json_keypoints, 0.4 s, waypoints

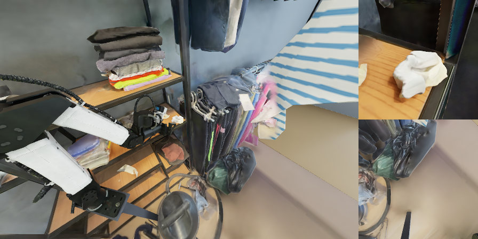R 271 -445 599, 47 0 -88, 1 -100 1, 94. L 390 222 367, 85 -32 -42, -35 -94 0, 93. Camera -4 25 768, 71 23 -67, 21 -97 -11
{"right": {"points": [214.6, -444.4, 704.3, 271.1, -387.7, 598.3, 271.8, -501.6, 599.0]}, "left": {"points": [287.4, 260.5, 416.7, 370.0, 169.5, 367.0, 409.2, 275.2, 366.7]}}

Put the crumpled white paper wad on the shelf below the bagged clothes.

{"right": {"points": [214.5, -444.4, 704.5, 271.2, -387.7, 598.6, 271.8, -501.7, 599.2]}, "left": {"points": [355.6, 228.3, 368.8, 438.8, 137.9, 318.1, 477.3, 245.1, 318.3]}}
